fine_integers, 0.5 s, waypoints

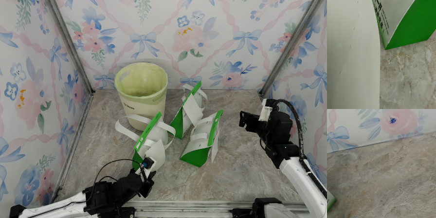R 352 -297 262, 92 0 -39, -8 -98 -18, 92. L 139 130 144, 65 -57 -50, -65 -76 2, 0. Camera -143 84 899, 64 1 -77, 1 -100 0
35202,-29732,26219,-25185,2577,-16714,9180,13887,13037,14420,22992,-8348,13130,4

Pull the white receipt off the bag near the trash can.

35203,-29732,26226,-25184,2577,-16716,9180,14927,10051,23420,22133,-11802,15379,0
